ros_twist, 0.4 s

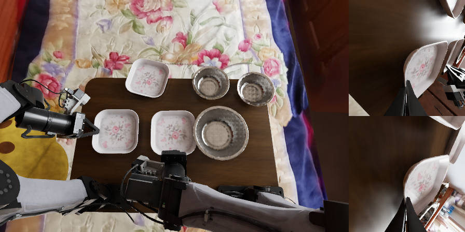R 129 5 41, 58 -1 -81, 81 1 58, 2. L 197 263 41, -1 -58 -81, 1 -81 58, 2. Camera 86 1 609, 28 1 -96, 2 -100 -1

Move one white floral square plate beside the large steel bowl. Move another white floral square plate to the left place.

right_twist: {linear: {x: -0.001, y: -0.004, z: -0.039}, angular: {x: 0.00, y: 0.00, z: -0.02}}
right_gripper: {position: 0.000}
left_twist: {linear: {x: 0.001, y: -0.003, z: -0.037}, angular: {x: 0.00, y: 0.00, z: 0.00}}
left_gripper: {position: 0.000}
